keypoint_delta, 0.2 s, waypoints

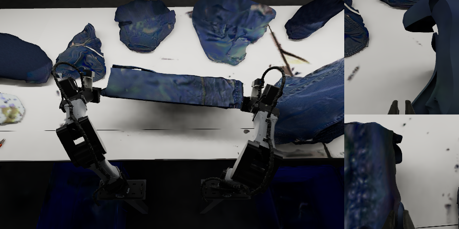R 337 770 540, -5 68 73, 98 17 -9, 10. L -364 769 615, 22 55 81, 97 -7 -22, 10. Camera 952, -1 85 52, 100 1 0

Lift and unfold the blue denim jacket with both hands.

R501467493503463528493461532 L496465492499455524509453524
